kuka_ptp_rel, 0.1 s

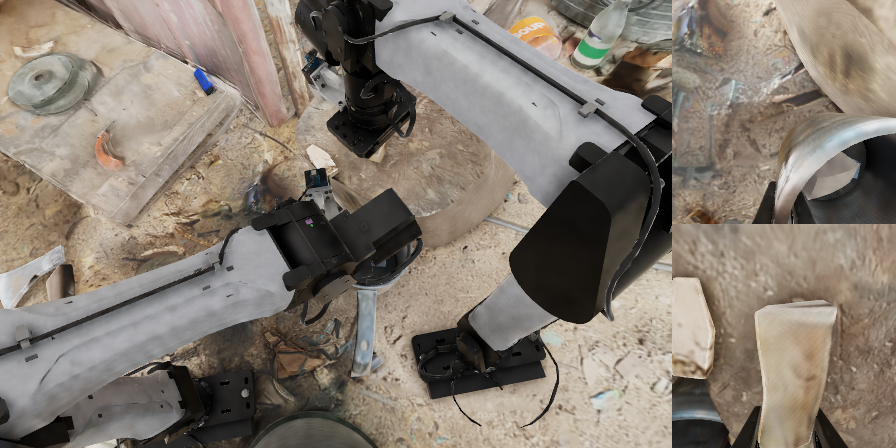R joints 25 95 91 -80 9 -10, 300 -120 195, 15 -9 -98, 54 -83 16, 35. L joints -68 89 65 -56 -22 -65, 172 -31 120, 41 -3 -91, -3 -100 2, 11. Camera -12 -33 643, 40 -2 -92, -18 -98 -5

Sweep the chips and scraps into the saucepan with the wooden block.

R: GRIP(24.4)
L: PTP_REL {A1 0.03, A2 -0.08, A3 0.32, A4 -0.40, A5 0.01, A6 0.03}
L: GRIP(0.0)
